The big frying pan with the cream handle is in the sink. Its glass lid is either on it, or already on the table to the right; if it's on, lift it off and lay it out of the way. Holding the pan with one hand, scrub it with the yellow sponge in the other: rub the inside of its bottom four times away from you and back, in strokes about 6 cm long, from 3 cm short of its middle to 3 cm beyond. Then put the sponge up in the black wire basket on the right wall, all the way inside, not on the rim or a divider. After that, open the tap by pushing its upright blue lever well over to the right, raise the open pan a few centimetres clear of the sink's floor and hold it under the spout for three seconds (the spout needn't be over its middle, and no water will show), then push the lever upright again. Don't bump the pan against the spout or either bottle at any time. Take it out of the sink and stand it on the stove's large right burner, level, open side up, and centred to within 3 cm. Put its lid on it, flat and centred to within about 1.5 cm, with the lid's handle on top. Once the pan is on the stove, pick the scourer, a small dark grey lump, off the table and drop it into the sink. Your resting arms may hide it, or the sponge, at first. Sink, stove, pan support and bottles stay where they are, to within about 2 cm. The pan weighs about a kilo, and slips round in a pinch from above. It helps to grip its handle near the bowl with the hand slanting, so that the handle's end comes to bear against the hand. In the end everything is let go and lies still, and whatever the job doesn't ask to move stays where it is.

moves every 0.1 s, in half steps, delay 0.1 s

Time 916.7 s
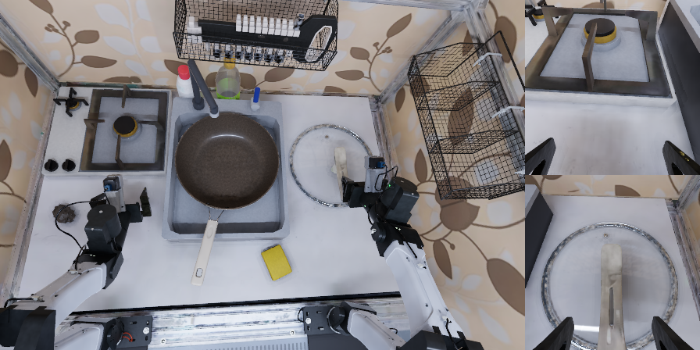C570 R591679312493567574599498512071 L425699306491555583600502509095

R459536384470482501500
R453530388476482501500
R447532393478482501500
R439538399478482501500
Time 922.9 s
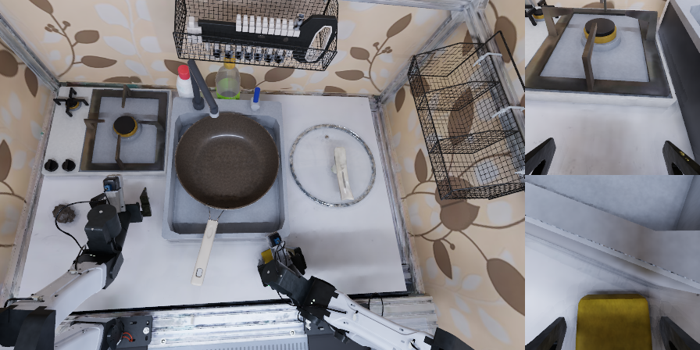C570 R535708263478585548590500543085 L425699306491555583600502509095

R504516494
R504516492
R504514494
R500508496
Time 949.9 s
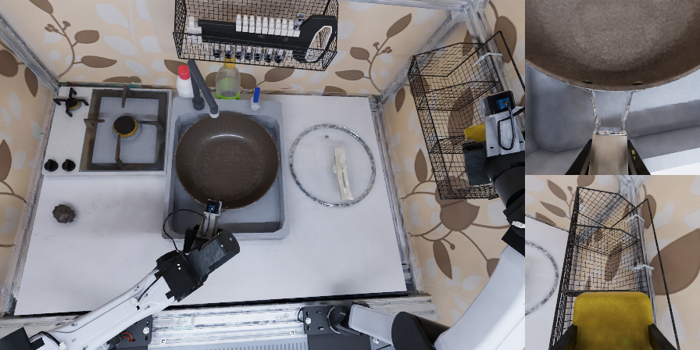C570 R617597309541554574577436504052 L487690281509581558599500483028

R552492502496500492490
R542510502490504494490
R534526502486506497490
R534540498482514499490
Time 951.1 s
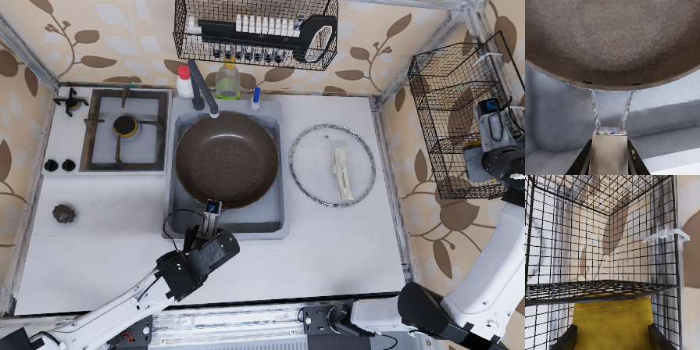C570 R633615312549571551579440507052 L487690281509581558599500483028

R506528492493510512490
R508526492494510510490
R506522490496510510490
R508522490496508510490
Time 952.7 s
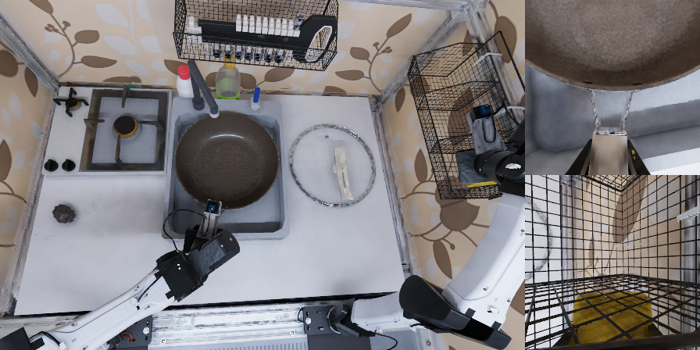C570 R635623311546578542584447506052 L487690281509581558599500483028

hold
R498498502500500502521
R498498500500500500520
R500498502502500500514
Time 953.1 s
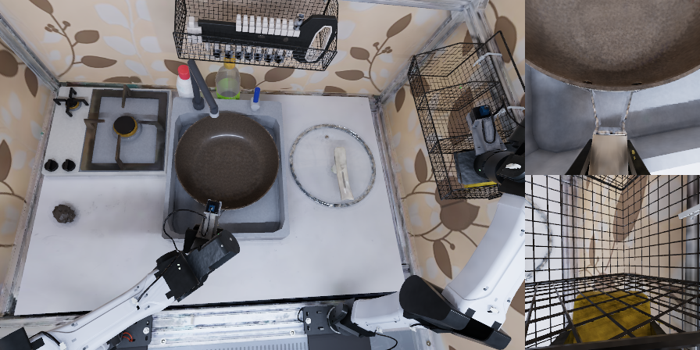C570 R635623311546578542585447506064 L487690281509581558599500483028

hold
hold
hold
R496466502508494490500
R492434504517490483500
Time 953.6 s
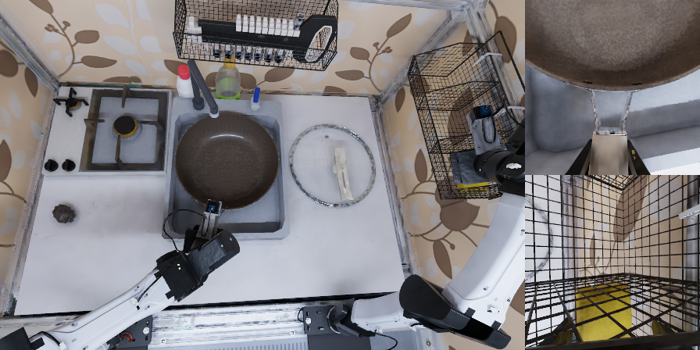C570 R635623311546578542585447506071 L487690281509581558599500483028

R484406501525482475500
R480380497533476470500
R466370494539470472500
R456376498541466478500
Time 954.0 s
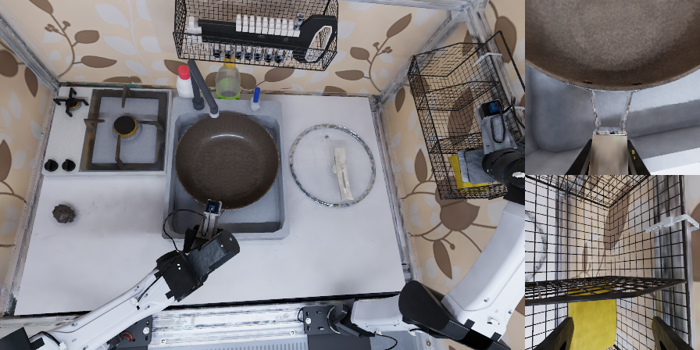C570 R634614310549570551580440504071 L487690281509581558599500483028

R438406503535466488500
R426432508528468495500
R434458509520474499500
R424470506516480503500
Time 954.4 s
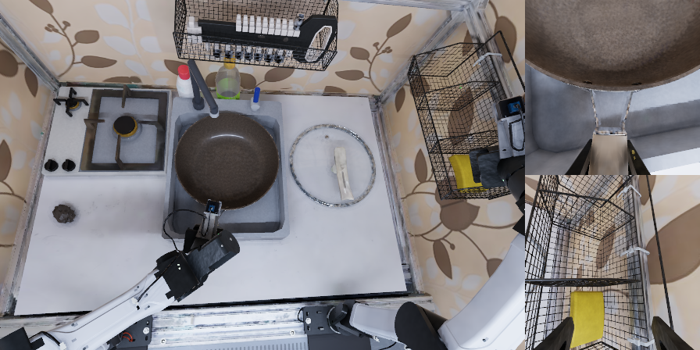C570 R624600309543557570576436505071 L487690281509581558599500483028

R418476502514484505500
R404478499514486507500
R432480495512494505500
R438480491512498507500
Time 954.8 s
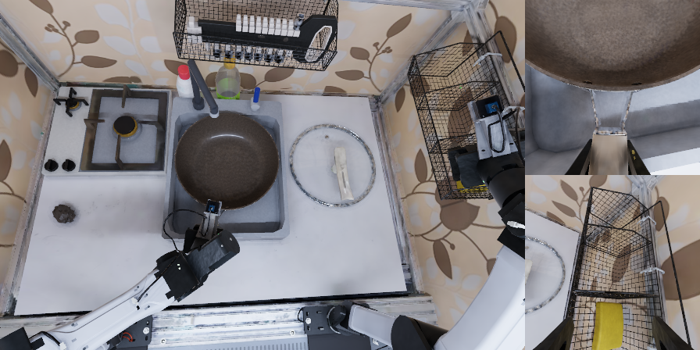C570 R612599309534556576578438511071 L487690281509581558599500483028

R436484489510500506500
R418488490510498508500
R438490489508500506500
R446498489508502508500
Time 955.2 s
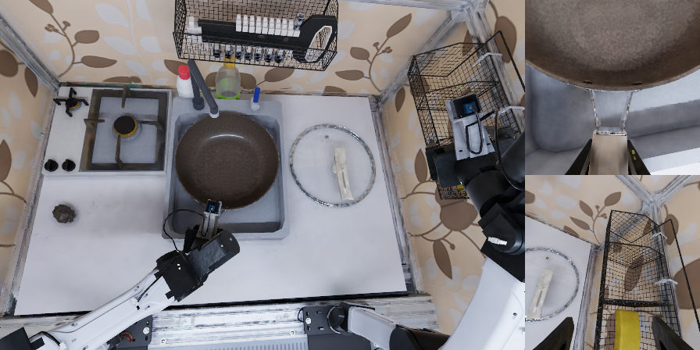C570 R600598310528555579580441513071 L487690281509581558599500483028

R442508493508504510500
R428514501507502512500
R431518513511502515500
R445522523513506517500
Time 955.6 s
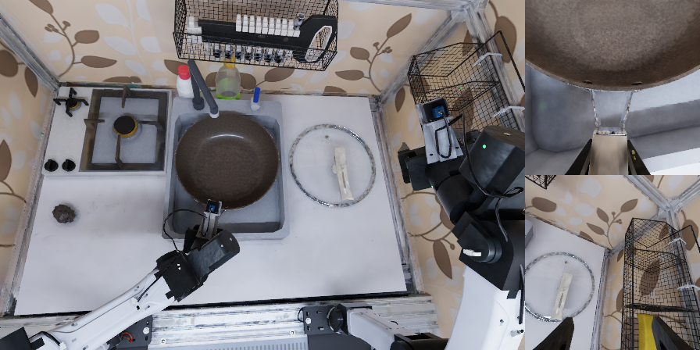C570 R588602309522557579583446516071 L487690281509581558599500483028

R449530530513506517500
R465508522513506513500
R465508526515506513500
R465510530517506515500
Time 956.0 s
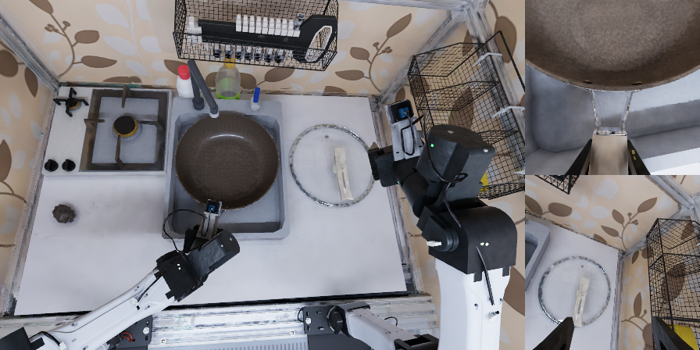C570 R580611313517559579586452516071 L487690281509581558599500483028

R452532538515504517500
R463520530513504515500
R460514532515504515500
R456514536517504517500
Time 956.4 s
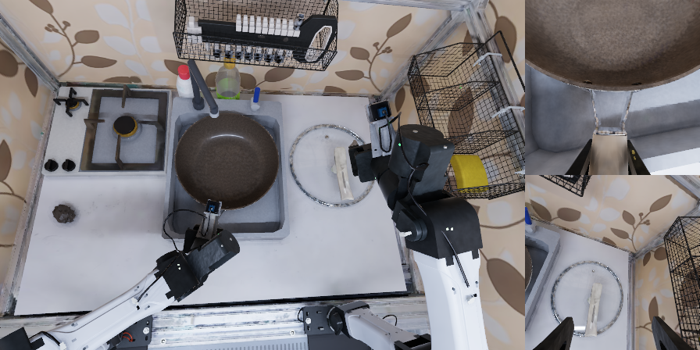C570 R573619317514559579590459516071 L487690281509581558599500483028

R446532543515502517500
R458524536511502515500
R458524540513504515500
R454528544513504517500
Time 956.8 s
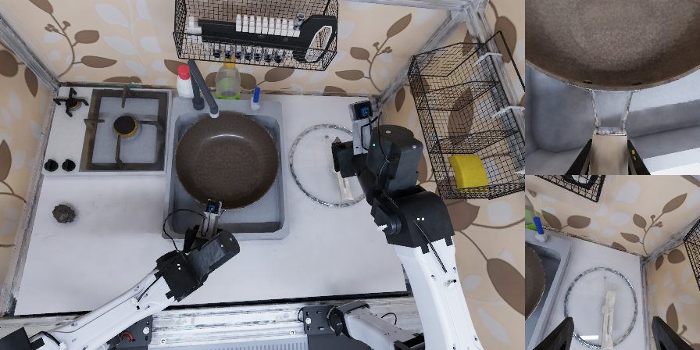C570 R567625321509558581593465515071 L487690281509581558599500483028

R442544547511502517500
R454532540509502512500
R454532540511502515500
R452530542513502517500
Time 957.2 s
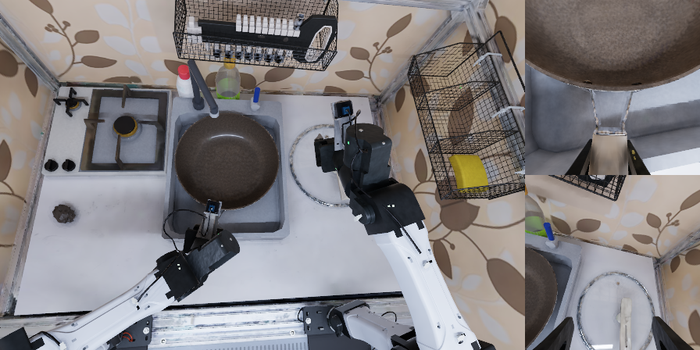C570 R560634327505558581595472515071 L487690281509581558599500483028

R442538545513500519500
R452532540509500514500
R450532540509500514500
R446530543511500517500
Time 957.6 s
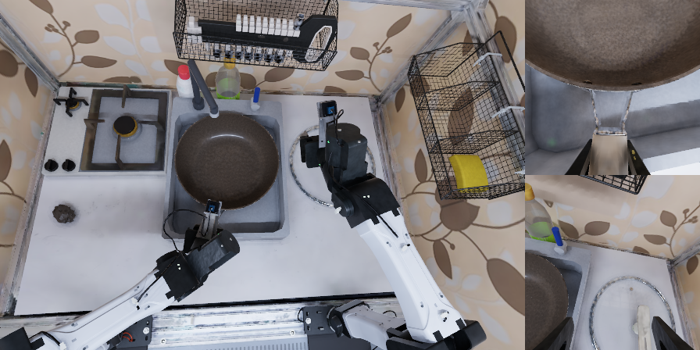C570 R554642332501557582597478514071 L487690281509581558599500483028

R436542547511498519500
R446536537507498514500
R448536540507500514500
R446530543509500514500
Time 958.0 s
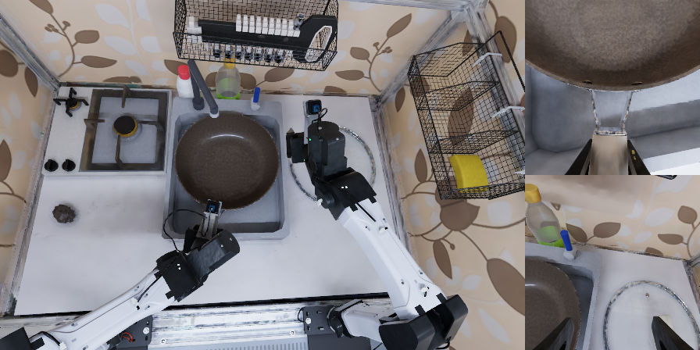C570 R547650337497556583598484514071 L487690281509581558599500483028

R437538551509500516500
R448532542507500512500
R448528544507500512500
R444520547509500512500
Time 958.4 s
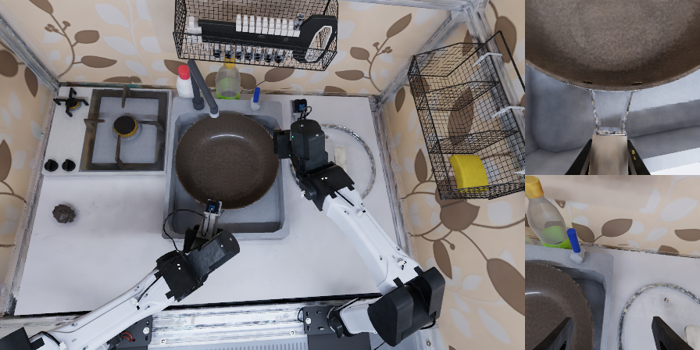C570 R540659343495556582599489513071 L487690281509581558599500483028

R435522557511500513500
R444512547510500510500
R448512548510502510500
R447508554511502513500
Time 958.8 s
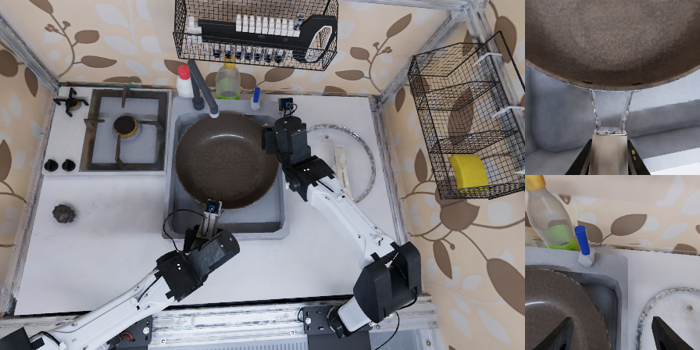C570 R533668349493557582599493513071 L487690281509581558599500483028

R439514565511502513500
R452514550510502508500
R455512554508502506500
R461506564508502506500
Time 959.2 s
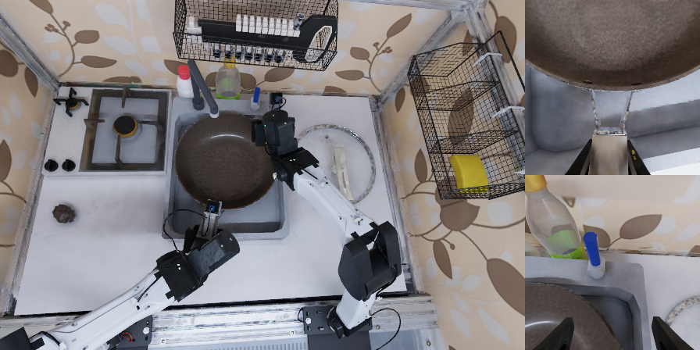C570 R527673357491556582599497513071 L487690281509581558599500483028

R458502580510502506500
R468508575506500504495
R479512563502500500495
R486508549
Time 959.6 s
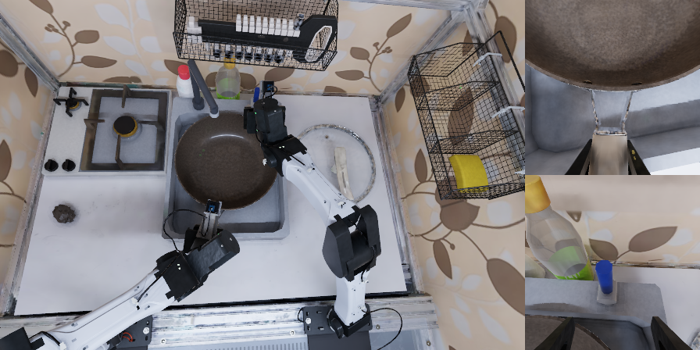C570 R521674368489552585599500512068 L487690281509581558599500483028

R492504542
R499506530
R501508526498500498489
R501510524498500496489
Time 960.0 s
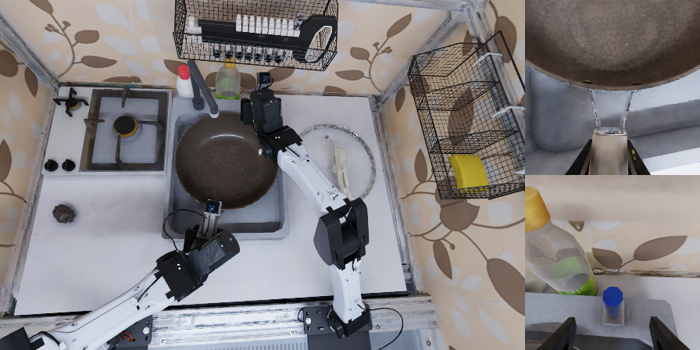C570 R519674374489551585599501512062 L487690281509581558599500483028

R501508524498500496494
R501510524
R501510522
R501510522
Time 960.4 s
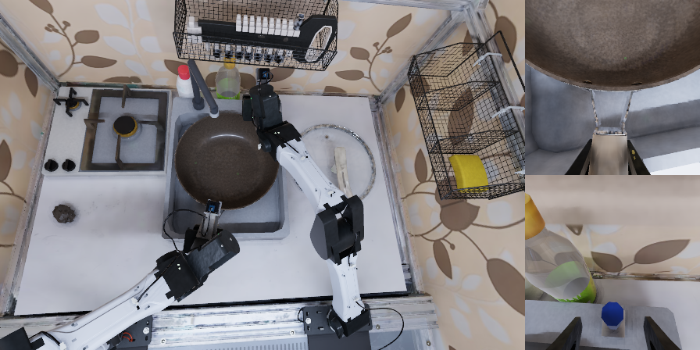C570 R519674377489551585599501512056 L487690281509581558599500483028

R501510516
R503510512
R504508506
R502506506
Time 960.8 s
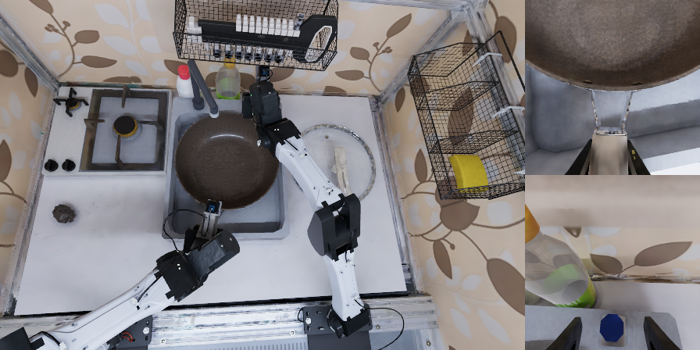C570 R519675379489552585599501512056 L487690281509581558599500483028

R502506506
R502506506
R502506506
R502504504
